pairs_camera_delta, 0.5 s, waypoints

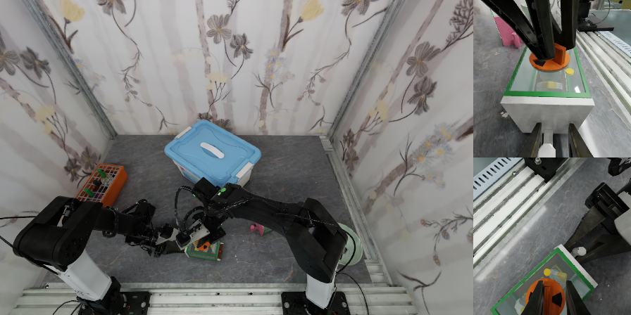R -126 274 682, -50 76 41, -63 -65 42, 23. L -183 313 736, 93 34 17, -15 75 -64, 28. Camera 803, 1 -63 -77

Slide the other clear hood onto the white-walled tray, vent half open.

R: position x=+25 y=-18 z=-19 rotation rx=+0.7 ry=+4.9 rz=-1.9 grip=+1 | L: position x=-16 y=-20 z=-15 rotation rx=+2.8 ry=-1.3 rz=+0.0 grip=+1
